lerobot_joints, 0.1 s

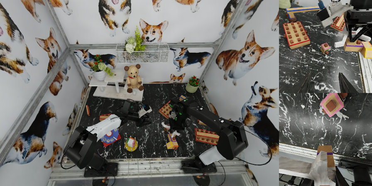R joints 26 88 69 -80 -18 21, 179 -157 133, -27 21 -94, 4 -97 -22, 31. L joints -33 86 52 -10 44 21, 254 0 165, 6 -86 -50, -97 -18 18, 48. Camera -130 71 884, 65 -2 -76, -3 -100 0
{"right_j1.pos": 26.0, "right_j2.pos": 87.7, "right_j3.pos": 69.0, "right_j4.pos": -79.8, "right_j5.pos": -18.0, "right_j6.pos": 21.4, "right_grip.pos": 33, "left_j1.pos": -32.8, "left_j2.pos": 85.7, "left_j3.pos": 51.8, "left_j4.pos": -9.5, "left_j5.pos": 43.9, "left_j6.pos": 20.9, "left_grip.pos": 52}

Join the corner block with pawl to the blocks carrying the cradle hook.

{"right_j1.pos": 29.9, "right_j2.pos": 84.6, "right_j3.pos": 65.5, "right_j4.pos": -72.8, "right_j5.pos": -8.9, "right_j6.pos": 16.0, "right_grip.pos": 0, "left_j1.pos": -32.4, "left_j2.pos": 82.8, "left_j3.pos": 52.7, "left_j4.pos": -15.7, "left_j5.pos": 44.2, "left_j6.pos": 19.1, "left_grip.pos": 52}
